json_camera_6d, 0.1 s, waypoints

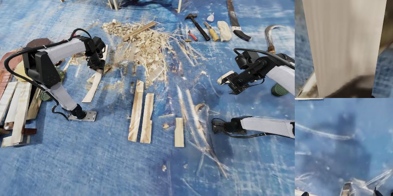R 477 -59 620, 7 30 95, 51 81 -29, 64. L -357 -208 769, -16 32 93, 99 11 13, 45. Camera 716, -4 -33 -94
{"right": {"position": [0.477, -0.059, 0.620], "rotation": [0.856, -0.508, 0.095, 0.512, 0.807, -0.293], "gripper": 0.064}, "left": {"position": [-0.357, -0.208, 0.769], "rotation": [0.064, -0.939, 0.337, 0.985, 0.113, 0.129], "gripper": 0.045}}

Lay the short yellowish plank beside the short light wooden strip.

{"right": {"position": [0.505, -0.095, 0.620], "rotation": [0.900, -0.423, 0.105, 0.436, 0.871, -0.227], "gripper": 0.065}, "left": {"position": [-0.357, -0.224, 0.745], "rotation": [0.060, -0.959, 0.278, 0.989, 0.095, 0.115], "gripper": 0.000}}
